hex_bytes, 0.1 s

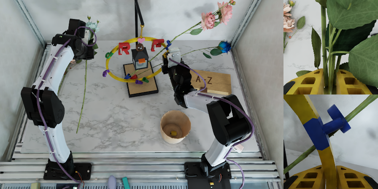R 129 725 637, -19 2 98, 97 -13 19, 10. L -252 742 645, 1 85 52, 100 -1 0, 11. Camera 950, 1 87 50, 100 -1 0

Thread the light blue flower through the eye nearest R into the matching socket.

800800800800800800FFF85F7C66DE80E8BD787FFF
